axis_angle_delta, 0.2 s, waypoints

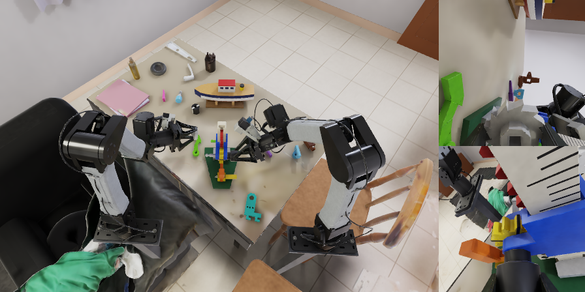R 251 -30 91, -24 88 -41, 89 3 -46, 36. L 344 131 75, 42 -86 -27, 18 -21 96, 49. Camera -189 0 857, 53 3 -85, 5 -100 -1

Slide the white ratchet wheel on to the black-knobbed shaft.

right position: 0.0 0.0 0.0; rotation: -0.64 0.73 -0.26 0.1; gripper: 0.0
left position: -4.2 -0.8 1.0; rotation: -0.67 0.68 -0.31 11.8; gripper: 0.7
